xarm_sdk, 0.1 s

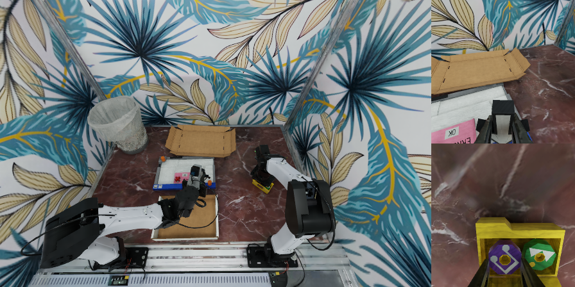R 321 -310 38, 14 -13 -98, -67 -74 0, 34. L 295 -10 157, 92 -29 -26, -30 -95 -1, 20. Camera -38 -64 798, 62 -1 -78, -1 -100 1
right.set_servo_cartesian([320.7, -310.1, 38.2, 179.9, -11.0, -42.1])
right.set_gripper_position(307)
left.set_servo_cartesian([295.5, -10.0, 157.0, -178.4, -75.1, -19.1])
left.set_gripper_position(177)

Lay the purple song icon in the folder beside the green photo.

right.set_servo_cartesian([321.0, -310.1, 38.4, 180.0, -11.1, -42.1])
right.set_gripper_position(422)
left.set_servo_cartesian([295.4, -10.0, 157.0, -178.3, -75.0, -19.2])
left.set_gripper_position(130)
